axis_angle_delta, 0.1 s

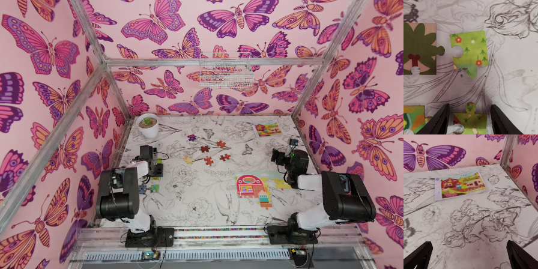R 379 -357 94, 90 -13 -42, -16 -99 -3, 92. L 314 327 14, 39 0 -92, -1 -100 0, 52. Camera -137 90 879, 63 -1 -77, -2 -100 0

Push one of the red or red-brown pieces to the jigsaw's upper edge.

right position: 0.0 0.0 0.0; rotation: 0.29 -0.86 0.43 0.1; gripper: 9.2
left position: 0.4 0.3 0.7; rotation: -0.24 -0.97 0.02 1.7; gripper: 5.2
